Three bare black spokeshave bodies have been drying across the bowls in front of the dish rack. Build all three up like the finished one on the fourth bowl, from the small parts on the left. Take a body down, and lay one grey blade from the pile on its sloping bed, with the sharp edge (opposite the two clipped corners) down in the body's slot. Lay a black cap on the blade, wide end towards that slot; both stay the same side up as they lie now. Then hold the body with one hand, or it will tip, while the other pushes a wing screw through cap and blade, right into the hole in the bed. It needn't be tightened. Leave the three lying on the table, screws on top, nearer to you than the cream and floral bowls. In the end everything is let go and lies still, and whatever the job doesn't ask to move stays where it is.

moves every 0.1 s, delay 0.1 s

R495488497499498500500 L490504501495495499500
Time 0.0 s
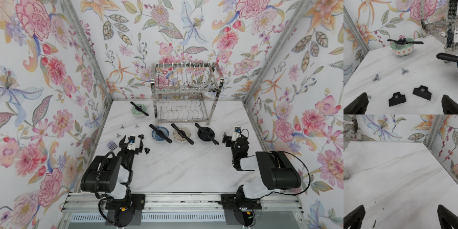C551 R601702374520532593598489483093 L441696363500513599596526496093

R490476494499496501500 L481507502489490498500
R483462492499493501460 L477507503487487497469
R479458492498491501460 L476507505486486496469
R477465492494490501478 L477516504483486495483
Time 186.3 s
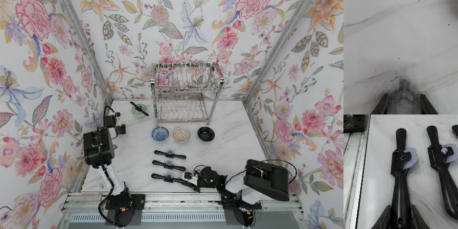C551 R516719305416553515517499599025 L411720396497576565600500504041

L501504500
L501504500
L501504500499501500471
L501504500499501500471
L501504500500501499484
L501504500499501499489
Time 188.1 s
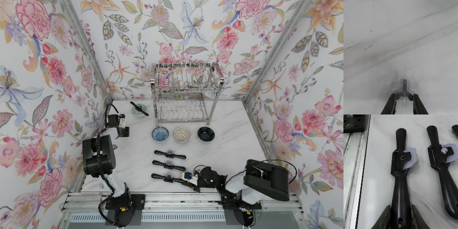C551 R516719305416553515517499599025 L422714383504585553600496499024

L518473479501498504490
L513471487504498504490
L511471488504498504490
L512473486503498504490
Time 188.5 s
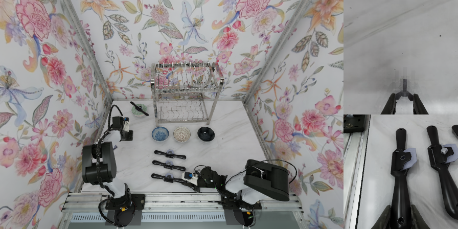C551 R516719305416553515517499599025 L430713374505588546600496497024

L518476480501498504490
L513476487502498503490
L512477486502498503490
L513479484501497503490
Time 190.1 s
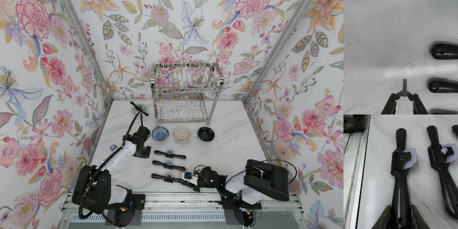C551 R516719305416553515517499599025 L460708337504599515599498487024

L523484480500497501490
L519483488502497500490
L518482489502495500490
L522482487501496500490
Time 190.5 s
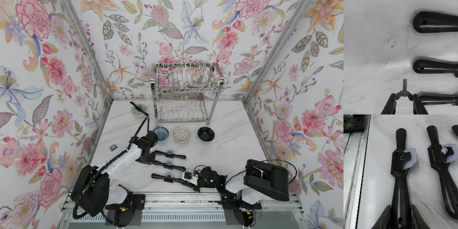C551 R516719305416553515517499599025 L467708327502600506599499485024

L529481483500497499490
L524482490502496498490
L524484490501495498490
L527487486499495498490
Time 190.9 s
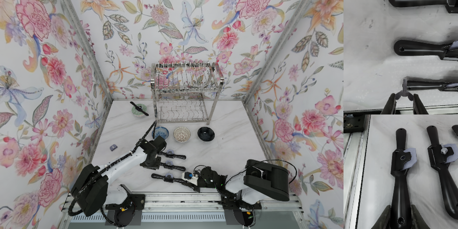C551 R516719305416553515517499599025 L474706319499600502599501483024

L533487480498497498490
L529487486499496497490
L529488486499495497490
L532488484499495497490
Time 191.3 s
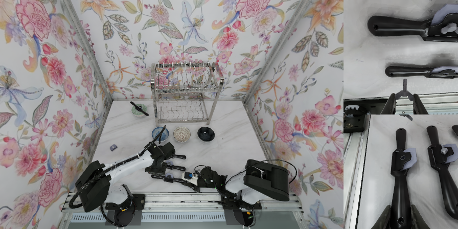C551 R516719305416553515517499599025 L481706310497600496598503481024

L536489480498496497490
L530489486499496496490
L528494492499495496490
L527497495499495496490
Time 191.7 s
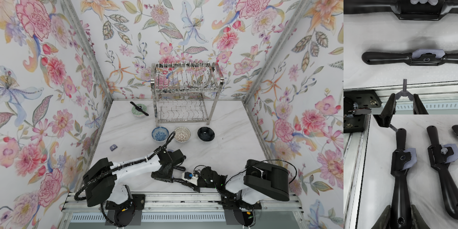C551 R516719305416553515517499599025 L488706303495599491598503480024

L529500496500496496490
L527497499501497494490
L523497507503497493490
L519497514503497492490
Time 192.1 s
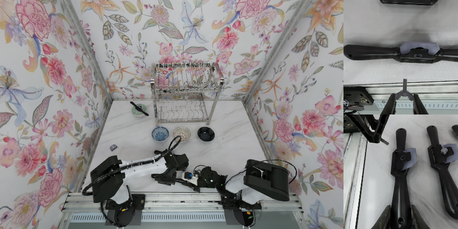C551 R516719305416553515517499599025 L492709299492599487598505481024

L518498517504498493490
L516498516503498493490
L514498516504499494490
L514498516504499494490
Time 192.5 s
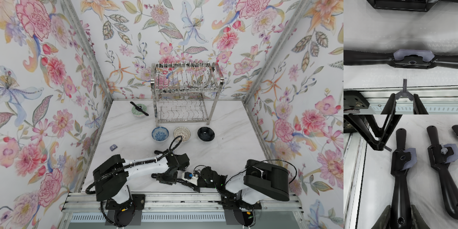C551 R516719305416553515517499599025 L494711300493599486598504483024

L513499516504500494490
L512500517504500494490
L511498515504500495490
L509496513503500495490
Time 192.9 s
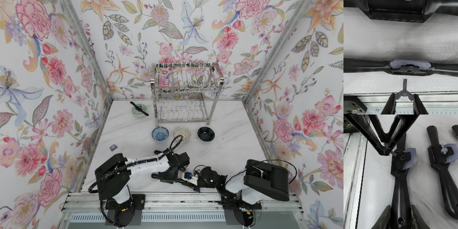C551 R516719305416553515517499599025 L495713302495599487599503483024

L508495511503500496490
L508494511503500495490
L509494510503500495490
L509494510503500495490
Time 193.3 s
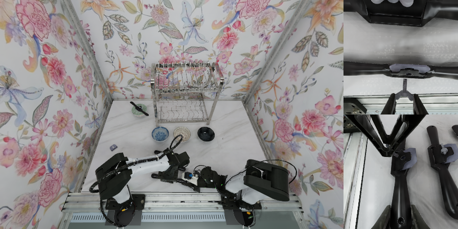C551 R516719305416553515517499599025 L495713302495599487599503483024

L508494509503500496490
L507494507503500497490
L506494505503500497490
L504496504
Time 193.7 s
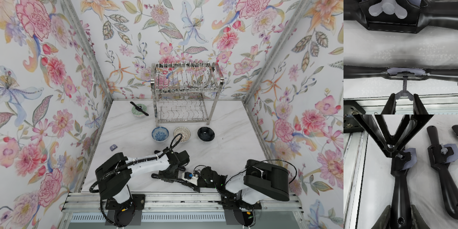C551 R516719305416553515517499599025 L496713304497599488599501483024

L502497502
L501497501
L500497501
L500497500
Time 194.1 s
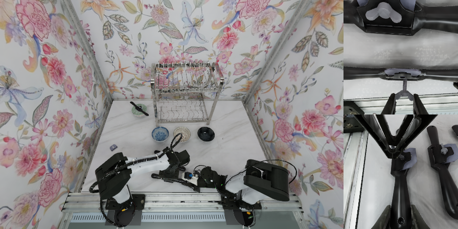C551 R516719305416553515517499599025 L497712304498599489599500483024

hold
hold
hold
hold
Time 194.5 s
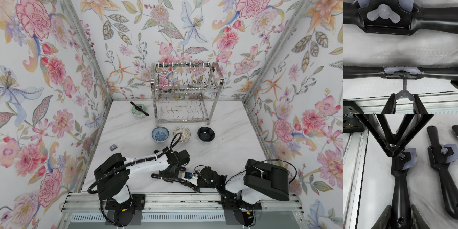C551 R516719305416553515517499599025 L497712304500599489599499483024

L499499498
L499497497
L499495496
L498493495
L497495493507498501490
L495498491514497501490
L492502490520496500490
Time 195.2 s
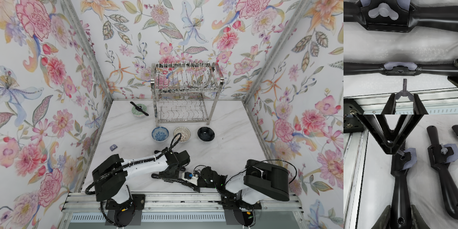C551 R516719305416553515517499599025 L498709303501600495598498482024

L488507492523494501490
L490506497517493501490
L494502501511493501490
L496502504506494501490
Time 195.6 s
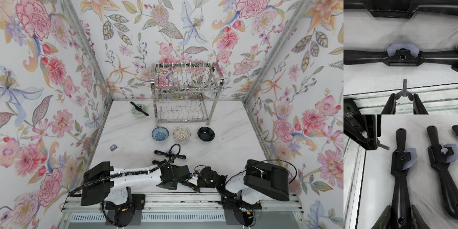C551 R516719305416553515517499599025 L496709299502599512599500483024

L495504504503496502490
L495507504502497502490
L496509505
L497511506
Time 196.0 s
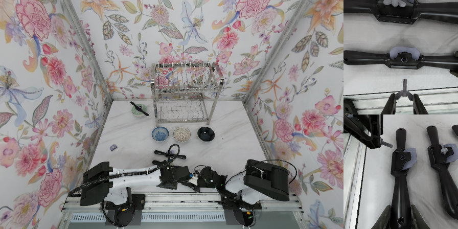C551 R516719305416553515517499599025 L496708299502599514599500486024

L496514507
L495514507
L494516507500499504490
L494517506500500504490
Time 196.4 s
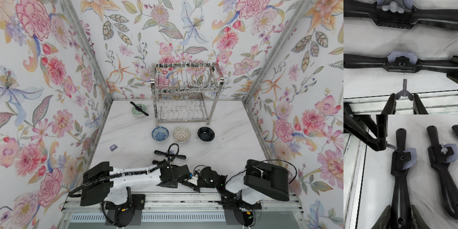C551 R516719305416553515517499599025 L497709301503599515599499487024

L494516505500501504490
L493514502500501504490
L494512501500501504490
L493512501500501504490
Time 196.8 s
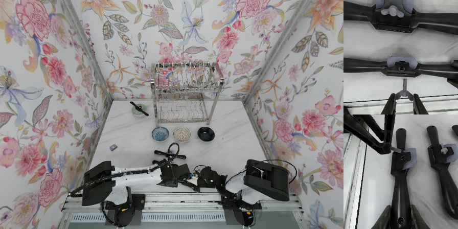C551 R516719305416553515517499599025 L497710302504599515599498488024

L492512501500501504490
L492512501500501504490
L493510501500501504490
L497505501
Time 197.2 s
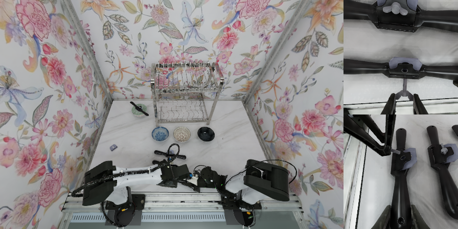C551 R516719305416553515517499599025 L496712302501599515599500487024

hold
hold
hold
hold
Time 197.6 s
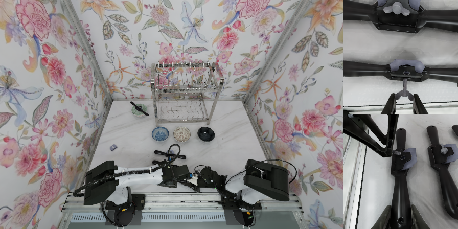C551 R516719305416553515517499599025 L496713302500599515599502486024

L499499497
L498498495
L499495495492500501490
L500492497485499502490
L502489496478500503490
L506486495474501502490
L505486489479503501490
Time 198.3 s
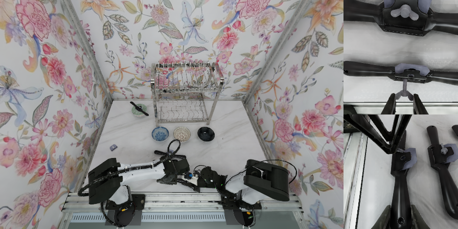C551 R516719305416553515517499599025 L495712304497600505599504489024

L502486484485503500490
L500488483491503499490
L501490487494502499490
L504493492496501498490
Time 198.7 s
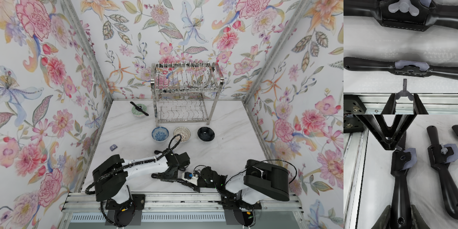C551 R516719305416553515517499599025 L494711303494600493599505488024

L506495496496501497490
L506497498497501497490
L507500499497500497490
L507500500497500498490
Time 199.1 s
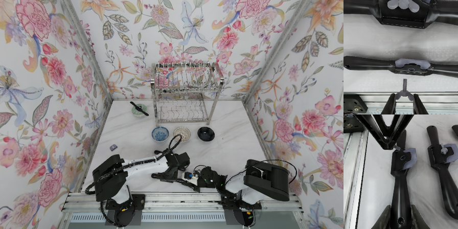C551 R516719305416553515517499599025 L494711303494600493599505486024

L506502501497500498490
L506503501497500498490
L507500500497500497490
L506499498497500498490
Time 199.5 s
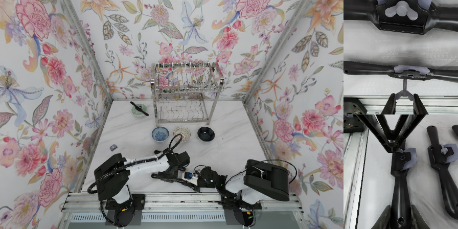C551 R516719305416553515517499599025 L495712304494600492599505486024

L505498497497500498490
L505498496497500498490
L505497496497500498490
L505497496497499498490
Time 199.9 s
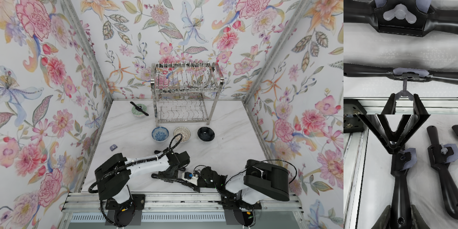C551 R516719305416553515517499599025 L495712305494600492599505486024

L504497497497499498490
L504497498
L503497499
L502498500
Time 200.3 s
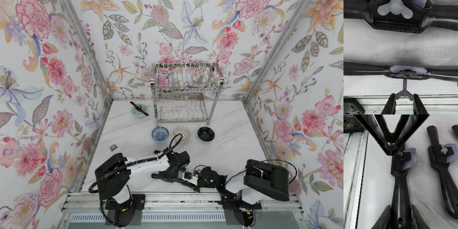C551 R516719305416553515517499599025 L496712304496599490599503486024

hold
hold
hold
hold
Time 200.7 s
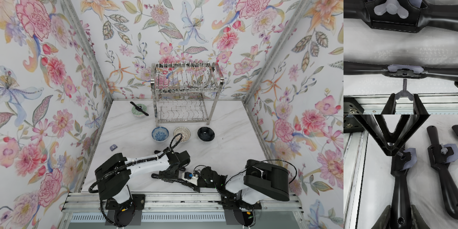C551 R516719305416553515517499599025 L496712304496599489599502486024

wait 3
L500501502
L500501502
L500501503
L500501502
L500501502
